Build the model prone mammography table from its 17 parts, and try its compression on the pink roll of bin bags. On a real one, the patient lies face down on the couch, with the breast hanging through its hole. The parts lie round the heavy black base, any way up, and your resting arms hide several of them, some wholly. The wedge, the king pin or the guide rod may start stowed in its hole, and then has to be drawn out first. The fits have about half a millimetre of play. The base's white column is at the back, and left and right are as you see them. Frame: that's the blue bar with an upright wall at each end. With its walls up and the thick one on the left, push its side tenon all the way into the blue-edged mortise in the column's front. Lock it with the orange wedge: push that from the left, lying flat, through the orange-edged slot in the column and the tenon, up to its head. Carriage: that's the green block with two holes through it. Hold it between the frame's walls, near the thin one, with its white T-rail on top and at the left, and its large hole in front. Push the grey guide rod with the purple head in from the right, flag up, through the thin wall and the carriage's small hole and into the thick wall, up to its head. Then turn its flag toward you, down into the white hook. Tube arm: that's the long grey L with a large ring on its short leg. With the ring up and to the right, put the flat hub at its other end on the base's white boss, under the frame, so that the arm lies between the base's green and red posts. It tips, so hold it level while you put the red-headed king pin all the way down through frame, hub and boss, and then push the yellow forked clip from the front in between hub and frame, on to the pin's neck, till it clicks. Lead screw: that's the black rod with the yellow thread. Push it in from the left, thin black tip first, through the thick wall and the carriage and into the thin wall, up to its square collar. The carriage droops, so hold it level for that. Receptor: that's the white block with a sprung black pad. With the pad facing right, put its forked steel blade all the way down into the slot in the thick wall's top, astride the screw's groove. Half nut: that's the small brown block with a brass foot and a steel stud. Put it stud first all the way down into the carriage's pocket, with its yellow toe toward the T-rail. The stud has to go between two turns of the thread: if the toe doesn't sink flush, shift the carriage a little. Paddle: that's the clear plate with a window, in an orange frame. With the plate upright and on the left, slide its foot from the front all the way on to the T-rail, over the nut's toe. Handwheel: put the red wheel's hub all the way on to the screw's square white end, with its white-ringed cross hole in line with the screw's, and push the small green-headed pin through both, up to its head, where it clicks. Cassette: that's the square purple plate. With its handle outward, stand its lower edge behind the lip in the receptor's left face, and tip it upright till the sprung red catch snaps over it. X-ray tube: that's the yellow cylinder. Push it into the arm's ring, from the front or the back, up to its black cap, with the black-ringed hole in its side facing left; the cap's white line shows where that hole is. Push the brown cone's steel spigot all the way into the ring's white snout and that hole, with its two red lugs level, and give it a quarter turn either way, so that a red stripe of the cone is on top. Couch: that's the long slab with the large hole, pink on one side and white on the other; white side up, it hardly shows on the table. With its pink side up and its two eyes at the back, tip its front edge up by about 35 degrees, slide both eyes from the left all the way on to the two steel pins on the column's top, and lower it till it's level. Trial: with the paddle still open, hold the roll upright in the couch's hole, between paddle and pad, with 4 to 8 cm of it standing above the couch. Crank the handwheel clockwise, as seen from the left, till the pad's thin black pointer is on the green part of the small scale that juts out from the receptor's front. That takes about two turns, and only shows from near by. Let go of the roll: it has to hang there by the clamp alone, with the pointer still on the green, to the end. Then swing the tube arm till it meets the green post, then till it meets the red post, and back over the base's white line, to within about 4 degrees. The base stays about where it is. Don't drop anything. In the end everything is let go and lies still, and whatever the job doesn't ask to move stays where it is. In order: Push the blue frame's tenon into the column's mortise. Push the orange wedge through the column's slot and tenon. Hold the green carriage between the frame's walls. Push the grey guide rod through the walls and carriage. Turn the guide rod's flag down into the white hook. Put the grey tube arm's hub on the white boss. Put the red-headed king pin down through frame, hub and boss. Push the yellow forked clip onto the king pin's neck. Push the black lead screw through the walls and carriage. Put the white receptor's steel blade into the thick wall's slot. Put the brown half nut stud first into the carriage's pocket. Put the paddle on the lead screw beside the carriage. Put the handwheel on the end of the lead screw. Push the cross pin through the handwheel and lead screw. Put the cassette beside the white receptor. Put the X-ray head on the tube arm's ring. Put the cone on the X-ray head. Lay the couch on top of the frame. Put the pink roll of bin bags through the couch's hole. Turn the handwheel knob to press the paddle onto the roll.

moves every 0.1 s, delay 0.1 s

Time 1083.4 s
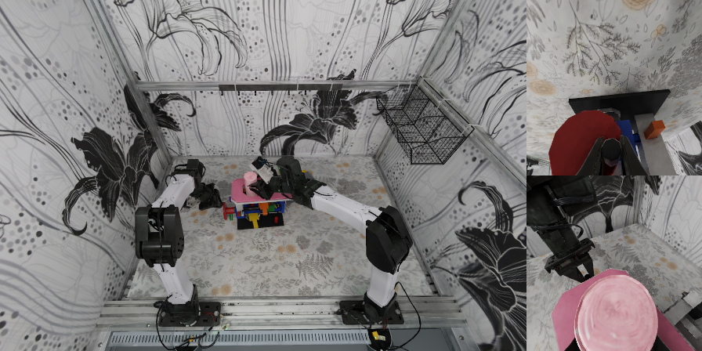C549 R486660385418542539546507589040 L454693381540590515492487599014

L502507444474502500490
L502507444474502500490
L502507444474502500490
L500500500500500500490
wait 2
L500498496
L500498495
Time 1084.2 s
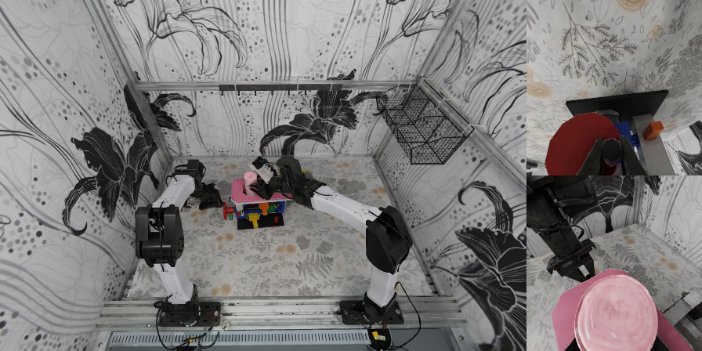C549 R486660385418542539546507589040 L454694382540590517492485599014

L500498495
L502494490490501499490
L504491484484502498490
L506489480478502497490
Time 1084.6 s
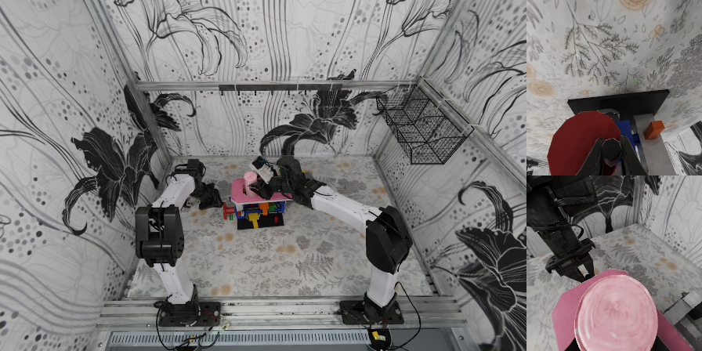C549 R486660385418542539546507589040 L454694381540590516492486599014

L507490477475502496490
L506492474479502497490
L505493473485501497490
L504494473489501497490
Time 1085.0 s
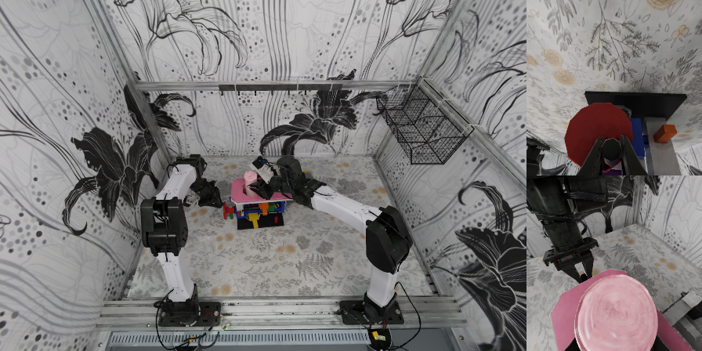C549 R486660385418542539546507589040 L455691379540592498494505600014

L504496476491501497490
L504496475491501498490
L504497473491501498490
L504498472491501498490
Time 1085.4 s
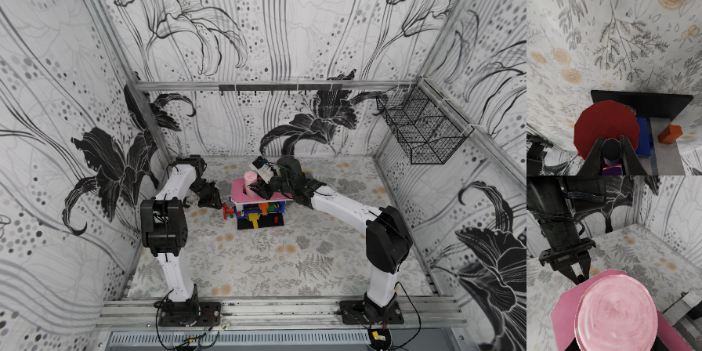C549 R486660385418542539546507589040 L455690377540591496494507600014

L504498472491501499490
L503499476492501499490
L503498482494500499490
L503497487496500498490
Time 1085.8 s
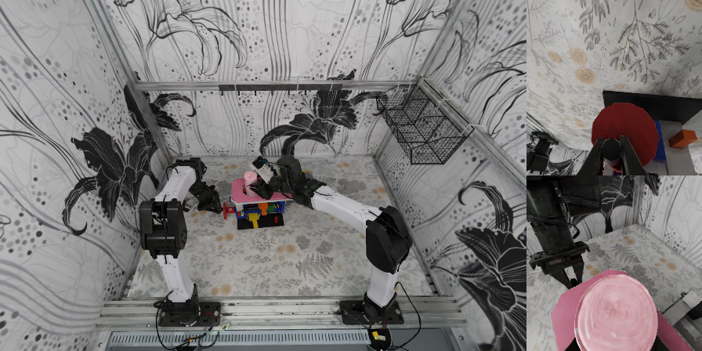C549 R486660385418541539546507589040 L455691372541591491494513599014

L503495491497500498490
L503495492
L503495492
L502495492
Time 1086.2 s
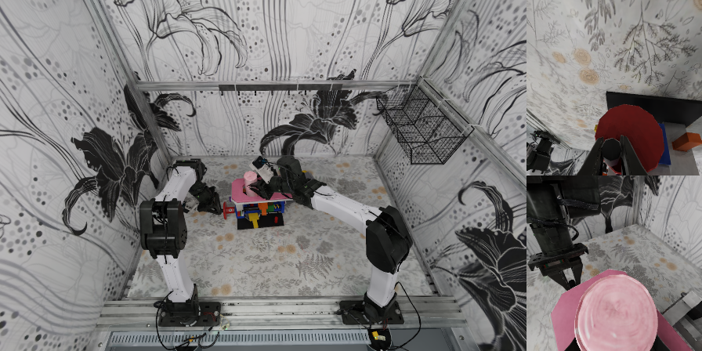C549 R486660385418541539546507589040 L455691371541591490494514599014

L502495492
L502495493
L502495494
L502495495
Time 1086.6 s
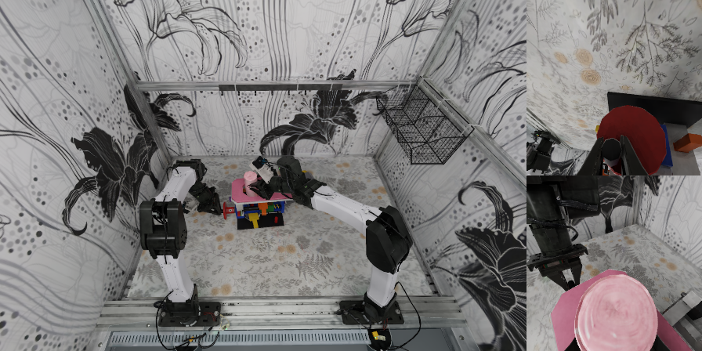C549 R486660385418541539546507589040 L455691371541591489494515599014

L502495495
L502495495
L502495495
L502496495
L502496495
L502496495
L502496495
L502496495
L502496496
L502497496
L502497496
L501497496
L501497496
L502497496
L502498496
L502498496
L501498496
L501498496
L501504487498500500490
L500508479499500501490
R499500500 L500512474
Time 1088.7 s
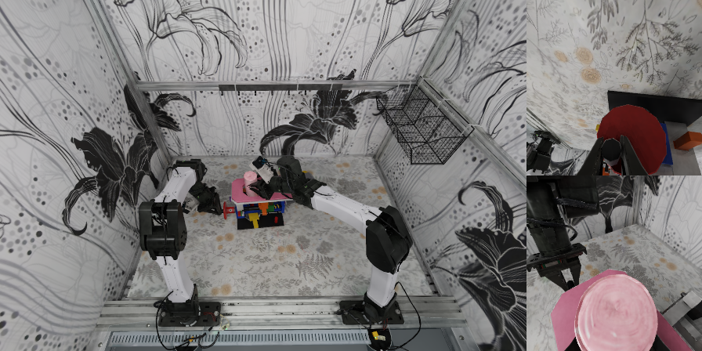C549 R486660385418541539546507589040 L455691370541591491494512599014

L499511475495500502490
L498514475492499502490
L498517476490499502490
L497519478491499503490
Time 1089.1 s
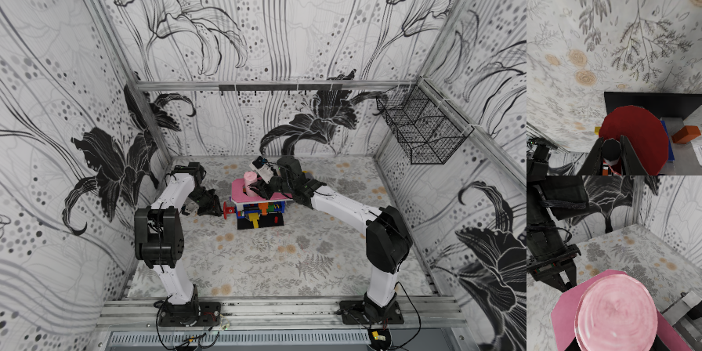C549 R486660385418542539546507589040 L455692369541591499494504600014

R498500500 L496520480491499503490
R498500500 L495521482491499503490
R498500500 L495522484491499503490
R498500500 L495524487491499503490
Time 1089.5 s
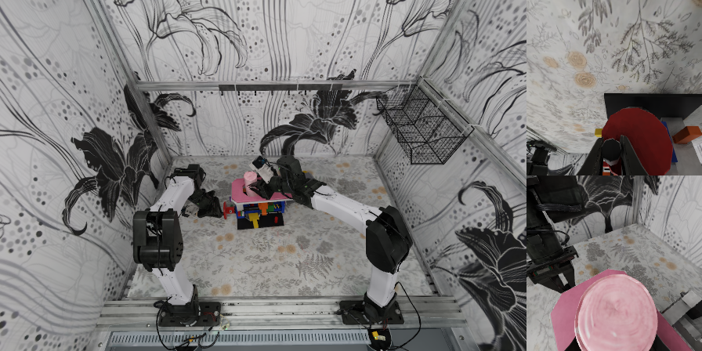C549 R486660385418542539546507588040 L456693369541591501494502600014

R497500500 L495525489492499503490
R498500500 L495524490492499504490
L495523490493499504490
L495522491493499504490
